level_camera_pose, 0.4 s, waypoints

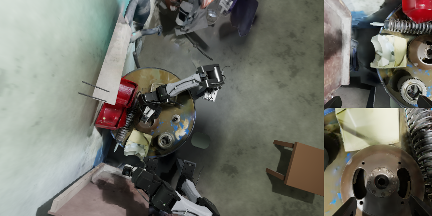R -83 1094 15, -34 74 -58, -87 0 50, 66. L -96 874 -234, -43 89 14, 31 0 95, 92. Camera 1177, 0 100 6, 100 0 0
R479773254466574442413500550066 L476719192457589514531500595092

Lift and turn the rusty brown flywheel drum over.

R475784246466574442414501551065
